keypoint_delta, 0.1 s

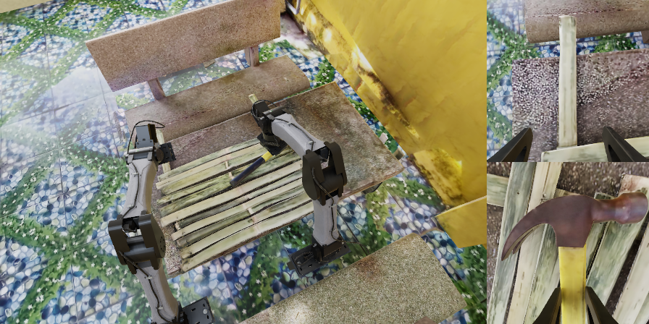R 121 856 489, 17 97 14, 66 -1 -75, 25. L -321 833 449, -16 86 49, 95 0 33, 72. Camera 927, 0 89 45, 100 0 0

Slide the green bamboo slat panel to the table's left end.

R511475508515498487481500525 L500500500504500501496500498
